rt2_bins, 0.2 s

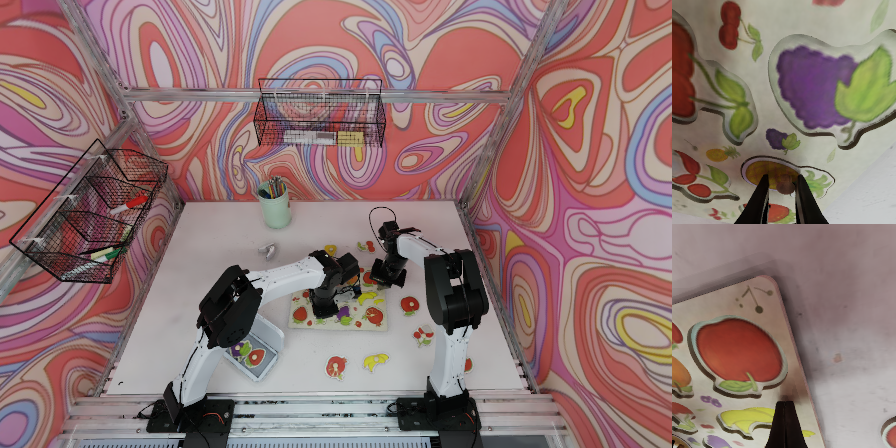R 349 -197 23, -4 19 -98, -34 -93 -17, 0. L 267 -9 23, 1 9 -100, -96 -26 -3, 20. Camera -127 -48 895, 65 -1 -76, -1 -100 0

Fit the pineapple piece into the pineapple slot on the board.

0 128 128 128 128 128 128 255 127 128 128 129 128 128 221
